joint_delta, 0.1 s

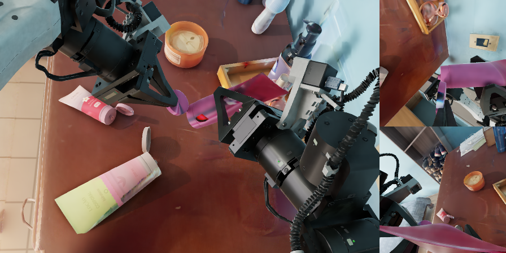R joints 8 44 33 -5 -14 36, 300 -147 243, 89 37 -27, 13 -78 -62, 54. L joints -24 112 106 -72 53 -15, 312 -59 225, -22 -78 -58, -15 -56 81, 0. Camera 7 6 699, 48 -17 -86, -8 -99 15

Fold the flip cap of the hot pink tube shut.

R501501500503501498489 L515499461535502525500
